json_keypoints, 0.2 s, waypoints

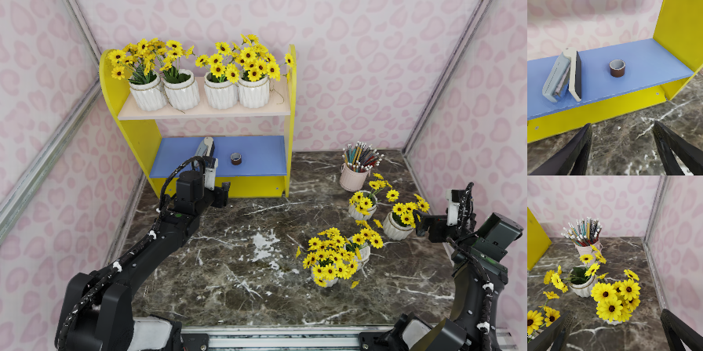R 295 -426 218, 91 4 -42, 3 -100 -2, 94. L 414 194 215, 86 -24 -45, -26 -97 1, 66. Camera -113 44 881, 64 1 -77, 0 -100 -1
{"right": {"points": [186.4, -430.5, 268.0, 293.5, -369.1, 219.0, 297.3, -483.0, 217.0]}, "left": {"points": [310.1, 222.2, 268.8, 402.4, 152.6, 215.3, 424.8, 235.2, 214.9]}}

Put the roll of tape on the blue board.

{"right": {"points": [186.4, -430.6, 268.0, 293.4, -368.9, 219.0, 297.3, -483.1, 216.9]}, "left": {"points": [303.1, 224.0, 273.9, 395.2, 154.7, 219.3, 417.5, 237.6, 219.2]}}
